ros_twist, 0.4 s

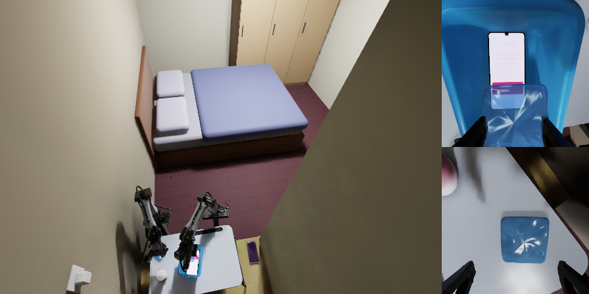R 265 -176 66, 18 -7 -98, -58 -81 -5, 90. L 321 44 143, 12 -3 -99, -16 -99 1, 58. Camera 714 210 1604, -67 6 -74, 9 100 0

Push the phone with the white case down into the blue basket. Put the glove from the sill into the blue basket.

right_twist: {linear: {x: -0.003, y: -0.002, z: -0.001}, angular: {x: 0.00, y: 0.00, z: 0.01}}
right_gripper: {position: 0.091}
left_twist: {linear: {x: 0.000, y: 0.001, z: -0.001}, angular: {x: 0.00, y: 0.00, z: -0.01}}
left_gripper: {position: 0.051}
